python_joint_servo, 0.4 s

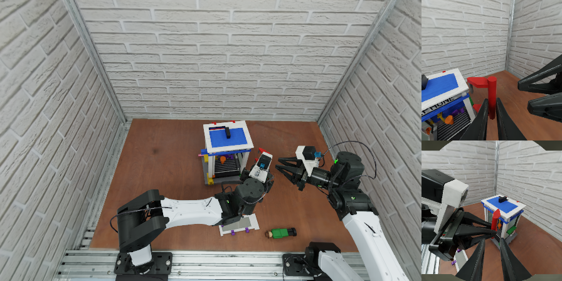R joints -1 48 42 -15 -59 -19, 250 -167 308, 51 84 -18, 86 -51 1, 23. L joints -70 99 63 32 -42 -2, 272 -120 280, 88 -47 -6, -47 -88 -2, 11. Camera -121 68 897, 62 0 -78, 1 -100 1
right.servo_j([-0.016, 0.838, 0.741, -0.270, -1.024, -0.339])
right.gripper.move(0.023)
left.servo_j([-1.221, 1.736, 1.092, 0.557, -0.734, -0.033])
left.gripper.move(0.011)

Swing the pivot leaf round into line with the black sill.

right.servo_j([0.035, 0.847, 0.717, -0.170, -0.903, -0.419])
right.gripper.move(0.017)
left.servo_j([-1.181, 1.573, 1.138, 0.306, -0.578, 0.011])
left.gripper.move(0.000)
